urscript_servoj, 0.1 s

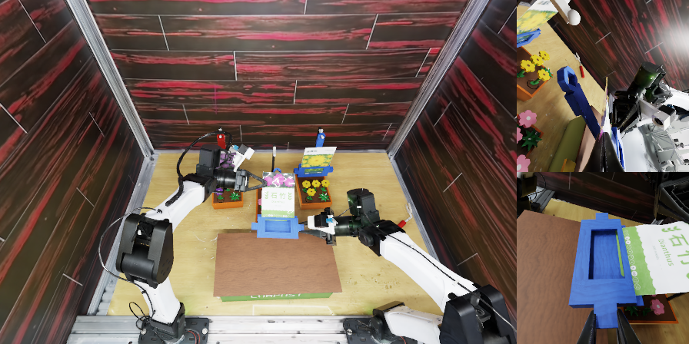R joints 17 71 43 -15 -55 -57, 246 -81 198, 15 91 -40, 95 -2 31, 20. L joints -16 102 76 -6 74 -22, 368 41 260, -2 -99 -15, -59 -11 80, 3. Camera -116 53 914, 63 0 -78, 0 -100 0
servoj([0.3021, 1.2379, 0.7491, -0.2571, -0.9594, -0.9878]) # right
rq_move(202) # right
servoj([-0.2708, 1.7842, 1.3179, -0.1089, 1.2913, -0.3784]) # left
rq_move(247) # left

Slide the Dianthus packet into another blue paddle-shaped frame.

servoj([0.3021, 1.2386, 0.7491, -0.2571, -0.9586, -0.9875]) # right
rq_move(235) # right
servoj([-0.2740, 1.7482, 1.2530, -0.0404, 1.2899, -0.4503]) # left
rq_move(255) # left
